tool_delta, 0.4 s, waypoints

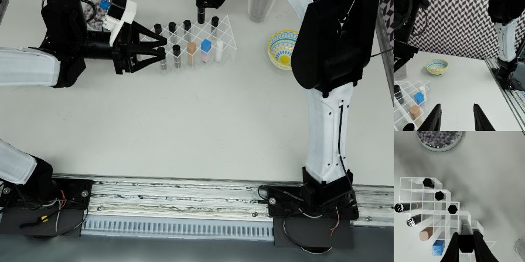R 19 550 567, -41 87 26, 53 0 85, 19. L -73 513 397, 100 7 0, 1 -14 -99, 40. Camera 699, 1 92 38, 100 -1 0

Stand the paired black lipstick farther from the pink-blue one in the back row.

R496500507500501500488 L500500500500500498501
